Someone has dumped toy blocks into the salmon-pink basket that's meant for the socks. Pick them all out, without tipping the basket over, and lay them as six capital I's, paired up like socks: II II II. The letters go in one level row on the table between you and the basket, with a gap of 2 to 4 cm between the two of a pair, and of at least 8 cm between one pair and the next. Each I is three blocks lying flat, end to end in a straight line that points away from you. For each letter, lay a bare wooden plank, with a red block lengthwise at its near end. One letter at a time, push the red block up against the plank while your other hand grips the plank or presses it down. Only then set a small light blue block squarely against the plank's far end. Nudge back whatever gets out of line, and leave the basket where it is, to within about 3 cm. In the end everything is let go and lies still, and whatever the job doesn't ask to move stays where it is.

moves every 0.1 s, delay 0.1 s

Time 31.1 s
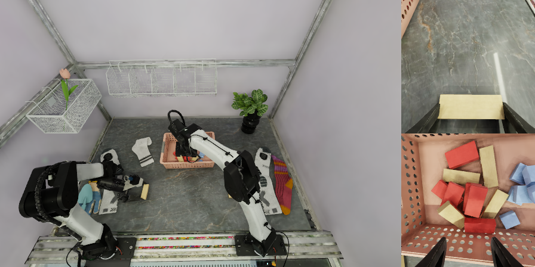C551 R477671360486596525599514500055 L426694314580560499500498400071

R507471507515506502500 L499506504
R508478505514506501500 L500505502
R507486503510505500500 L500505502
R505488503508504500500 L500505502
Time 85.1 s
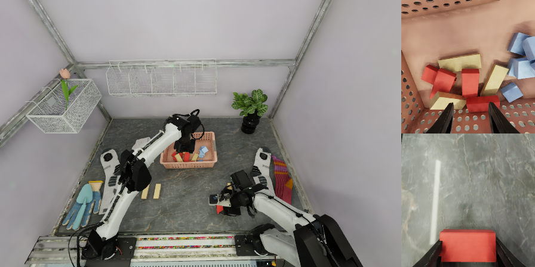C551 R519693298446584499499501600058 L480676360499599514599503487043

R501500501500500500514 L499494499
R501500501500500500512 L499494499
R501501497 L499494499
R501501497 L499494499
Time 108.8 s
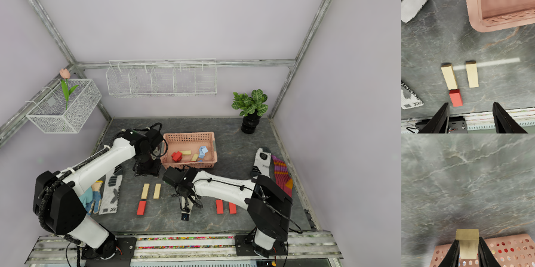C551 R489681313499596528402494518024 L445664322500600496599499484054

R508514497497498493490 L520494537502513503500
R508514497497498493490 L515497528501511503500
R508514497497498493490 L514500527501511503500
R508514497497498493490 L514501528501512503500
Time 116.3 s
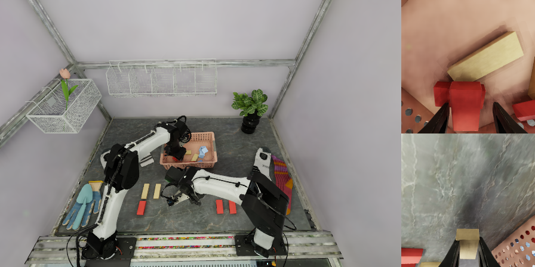C551 R490685313505597524457481588024 L465689359504600507585500447054

R493501505499523509490 L500497500
R493501505499523509490 L500497500
R493501506500524509490 L500497500
R493501507500524510490 L500497500
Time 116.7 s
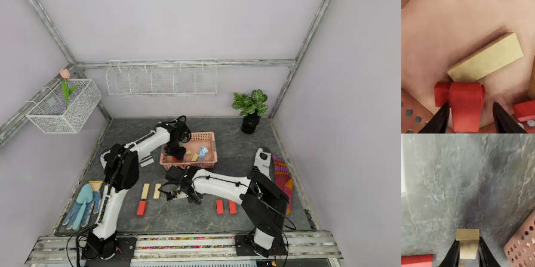C551 R490685313505597523477479595024 L465689359505600507585500447054

R493501507500524510490 L500497500
R493501507500523510490 L500497500
R493501506500523510490 L500497500
R493501506500523509490 L500497500
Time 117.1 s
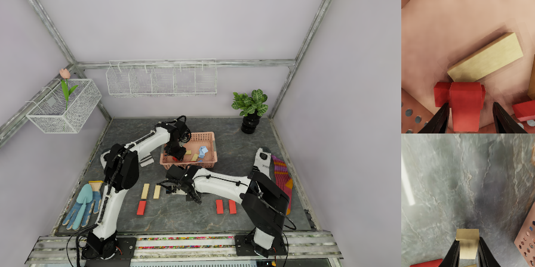C551 R490685314504597523498477597024 L465689359505600507585499447054

R493501506500524509490 L500497500
R494502506500524509490 L500497499
R494501506500524510490 L499497499
R494502507500524510490 L499498499
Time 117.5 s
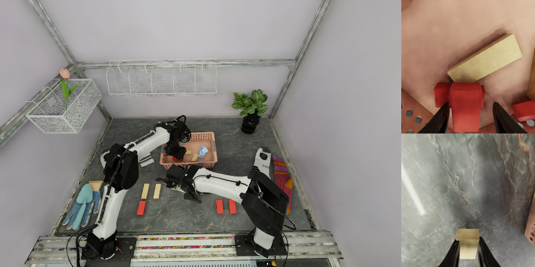C551 R489685315503597523520477595024 L465689360506600507585499447054

R494502507500523510490 L499498499
R494502506500523510490 L499498499
R494502506500523509490 L499498499
R494501506500523509490 L499498499
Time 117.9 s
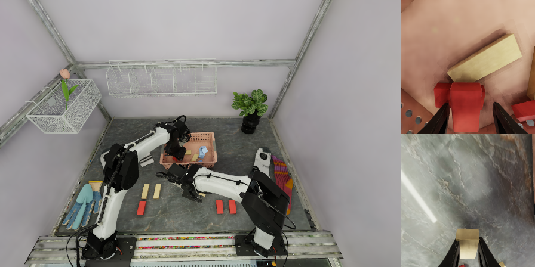C551 R489685316502597522538479590024 L465689360506600507585499447054

R494501506500524510490 L499498499
R494501507500524510490 L499498499
R494501507500524510490 L499498499
R495501507500524510490 L499498499
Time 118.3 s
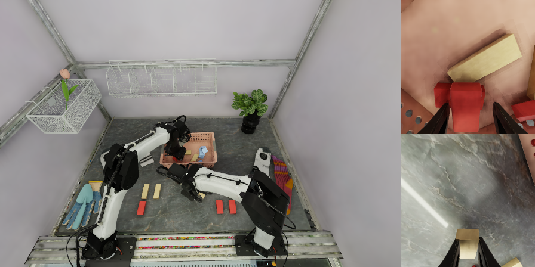C551 R488685317501598522557481580024 L465689360506600507585499447054

R495501506500523509490 L499498499
R495501506501523509490 L499498499
R494501507501523509490 L499499499
R495501507501524510490
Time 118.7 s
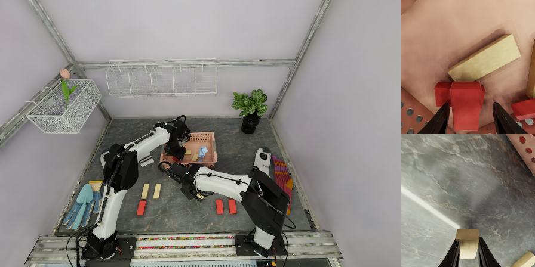C551 R488685318501598522573485567024 L465689360506600508585499447054

R495501508501524510490
R495501508501524510490
R494500508501524510490
R494499507501523510490
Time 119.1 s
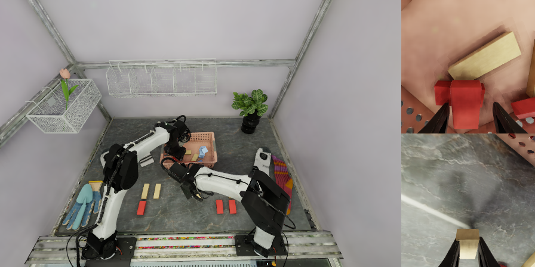C551 R489685319500598522587489547024 L465689359506600507585499447054

R495500507501523510490
R495500507501523509490
R495499508501524509490
R495499508501524510490
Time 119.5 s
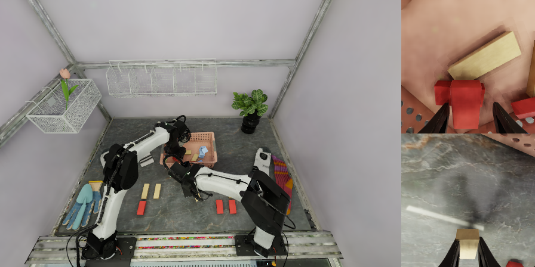C551 R489686320499597523596494528024 L465689359506600507585499447054

R494499509502523509490
R494499509502521509490
R495499508502518508490
R495499508502515507490
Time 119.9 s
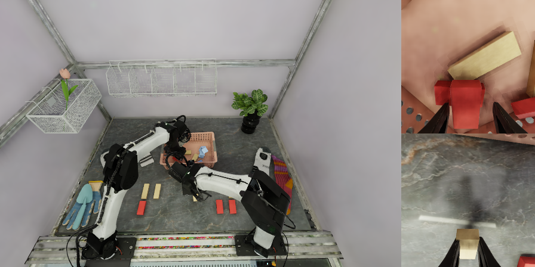C551 R489685321499597523600499509024 L465689359506600507585499447054

R495499507502511506490
R496499507502507505490
R496499507501505504490
R496499507501503503490
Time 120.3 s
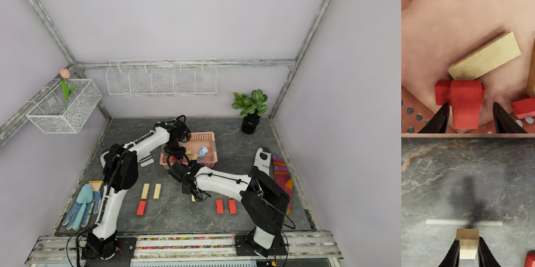C551 R489686321498597524600502500024 L465689359506600507585499447054

R496499507501503503490
R496499507502502503490
R496498507502502503490
R496499506501502503490
R496499507501502503490
R496499506501502503490
R496499506501502503490
R495499506502501503490
R495499506502501503490
R495499506501501503521 L500500500500500500460
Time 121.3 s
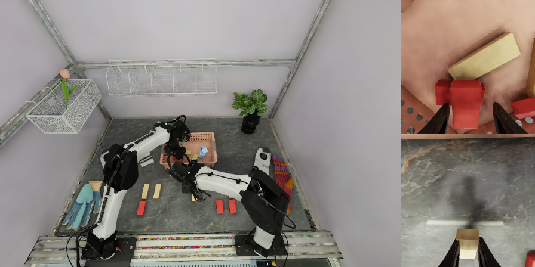C551 R489685322498597524600502499024 L465688359506600507585499447054

R496499506501501503521 L500500500500500500460
R496499506501501503518 L500500500500500500465
R496499506501501503500 L500500500500500500473
R495499506501501503500 L500500500500500500473
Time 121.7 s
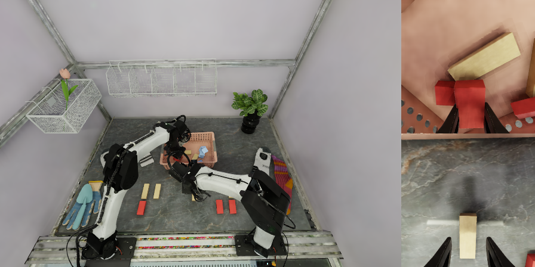C551 R489686322498597524600502499043 L465688359506600507585499447029

R495499506501501503500 L500500500500500500473
R495490505501501502500
R495482503
R495474502 L501490501
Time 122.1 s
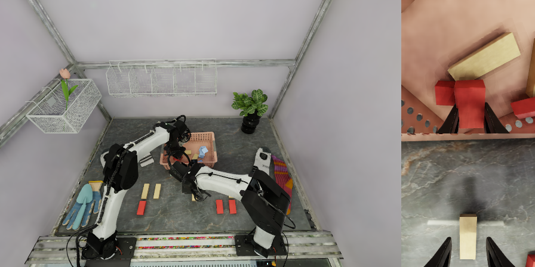C551 R489685322498597524600502498043 L465688359506600507585499447029

R494468502502501503500 L502479502
R498465501502501503500 L502468502
R501464501502501503500 L500465498500500500490
R511466502502499502507 L497467488498499502490
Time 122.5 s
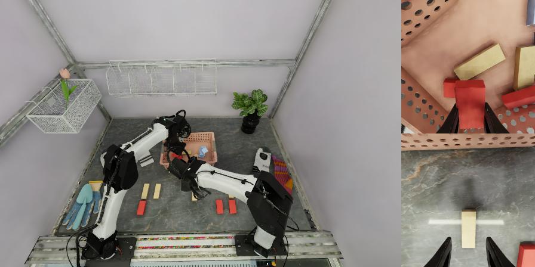C551 R489678322498597524600503498043 L467680362508599511585499447029

R520469504502498502507 L495467480496498502490
R524473504502497502500 L496463478497497502490
R533477505502495501500 L498461472498495501490
R538483502502493500500 L499463466498493500490
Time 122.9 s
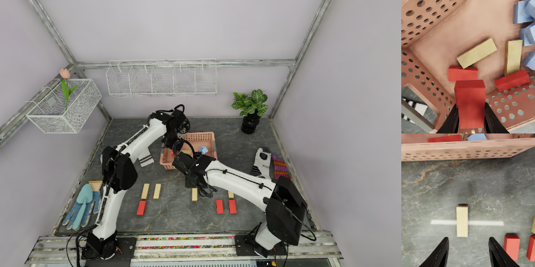C551 R494669323495596526600506498050 L465670360507599510586499448029

R542486501502491500500 L500467459498492500490
R528489501502492500500 L501481466497494501490
R527491500503491500500 L500493463496492502490
R529494499503490500500 L498503460496490502490
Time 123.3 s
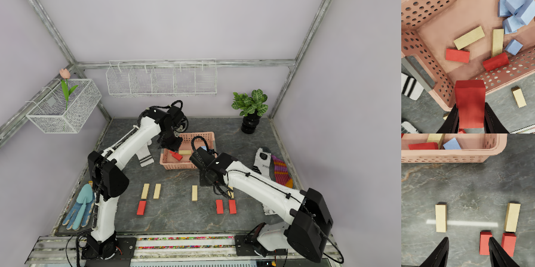C551 R507664323495596528600505502050 L466658351509599512589498454029

R538495497504490500500 L496506452495488503490
R537493498506490501500 L497504453498487501490
R532494497506489501500 L497504457501487500490
R528497496506489500500 L495509458501487500490
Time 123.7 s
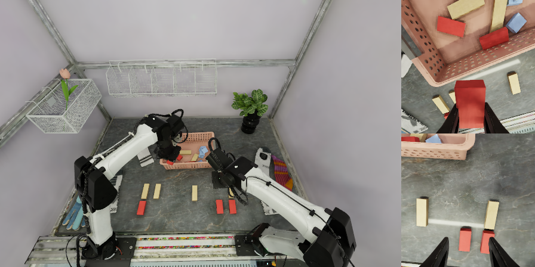C551 R519664321494595529600504507050 L464659338505600506592498462029

R523499497505490499500 L493515461501487500490
R519500497505490500500 L492519464501487500490
R516500497505491500500 L490521465501487500490
R509500500504493500500 L489523467501488500490
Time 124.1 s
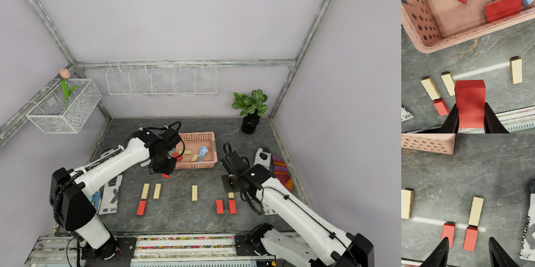C551 R530664318493594533599503515050 L461662322504600505596498474029

R501498503504494501500 L488524467502489500490
R496498505503495501500 L487526468502489500490
R496498505502497501500 L486528469502490501490
R496497506502498502500 L485528470502490501490
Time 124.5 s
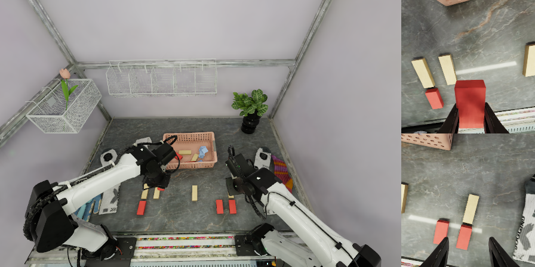C551 R532664317492594534598501519050 L456668310503600505599498483029

R496497506503499502500 L485528472501491501490
R496497506503499502500 L485527475501491501490
R496497506503499502500 L487524479502492501490
R496497506503499502500 L488521483502494501490
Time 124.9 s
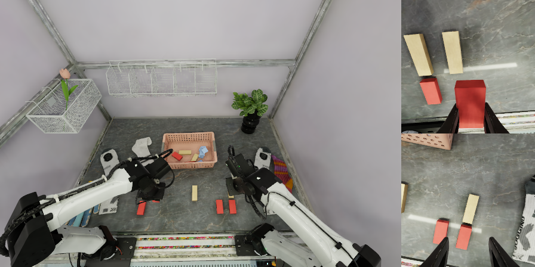C551 R532664317492594534598501519050 L451676300502600505600498492029

R496497506503499502500 L490518486501495501490
R496497506503499502500 L493513492501496501490
R496497505502499502500 L494513492501497502490
R497498504 L494513491
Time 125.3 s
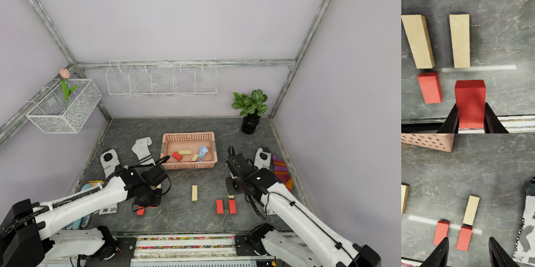C551 R532664317492593535598501520050 L449679297503600506600497496029

R498499502 L492513490
R499499502 L491513491500498502490
L492512492500498502490
L492512491500498503490
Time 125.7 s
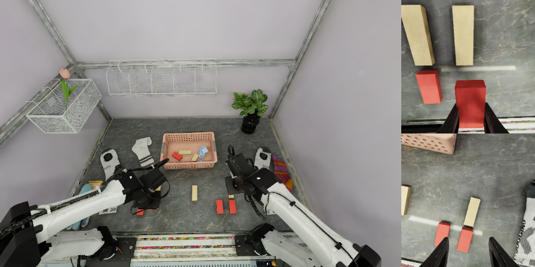C551 R531664318491593535598502520050 L448681295503600507600497498029

L492512491500498503490
L493510493500499503490
L494509494
L495507496
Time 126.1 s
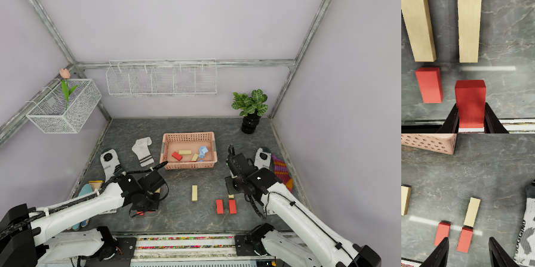C551 R531664318490593535598502520050 L447683293503600507600497500029

L495507496
L495507496500500503490
L495507496500500503490
L495507496500500503490
L495507496500500503490
L494507495500500503490
L495506496499500503490
